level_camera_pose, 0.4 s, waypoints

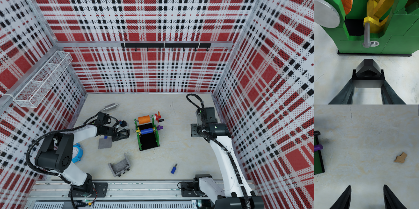R 225 677 381, -1 87 50, 100 0 1, 50. L -206 819 433, 75 64 18, 25 -2 -97, 40. Camera 879, 0 76 65, 100 0 0
R556669345499587550600500501050 L449705358575564518525498403040

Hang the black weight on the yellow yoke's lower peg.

R556669345499587550600500501051 L450702360576562520524501403000
